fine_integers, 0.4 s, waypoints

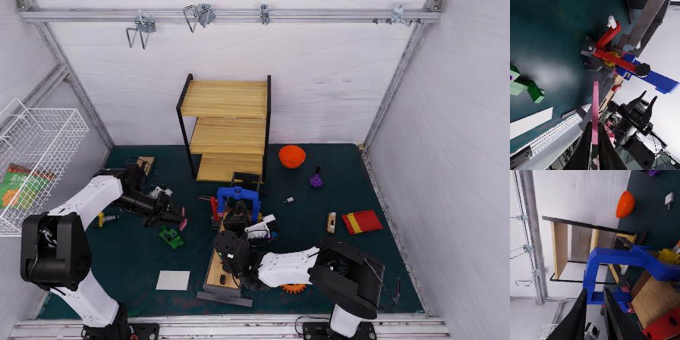R 306 -28 193, 100 -7 -6, -7 -14 -99, 24. L 293 166 146, -6 -78 -62, 32 -60 73, 9. Camera -139 -67 873, 66 0 -75, -1 -100 0
30552,-2818,19347,-13331,12400,-13266,2405,29343,16608,14615,22230,3347,-2382,914

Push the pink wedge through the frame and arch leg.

25622,1981,21281,-20100,8206,-12258,2374,27475,12343,16916,20030,553,-1790,0
